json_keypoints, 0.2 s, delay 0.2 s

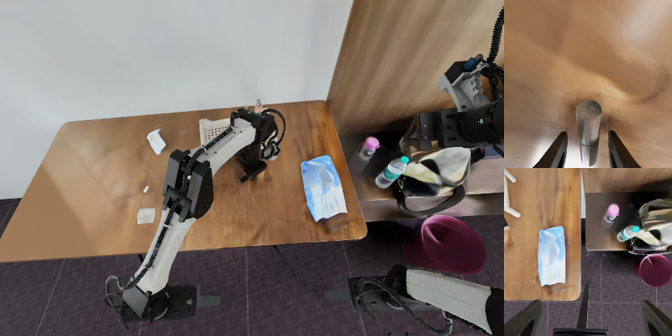R 272 -352 321, 48 1 -88, 0 -100 -1, 94. L 385 49 18, -7 13 -99, -86 -51 -1, 39. Camera 0 1 700, 51 5 -86, -4 -100 -8
{"right": {"points": [214.7, -352.5, 426.7, 272.2, -294.5, 321.9, 272.0, -408.5, 320.7]}, "left": {"points": [393.8, 32.7, 136.9, 360.0, 33.6, 18.0, 410.6, 63.9, 18.5]}}

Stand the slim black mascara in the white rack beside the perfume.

{"right": {"points": [214.6, -352.5, 426.9, 272.1, -294.5, 322.1, 272.0, -408.5, 320.9]}, "left": {"points": [393.5, 33.1, 135.6, 358.9, 34.2, 16.9, 409.8, 64.7, 17.2]}}
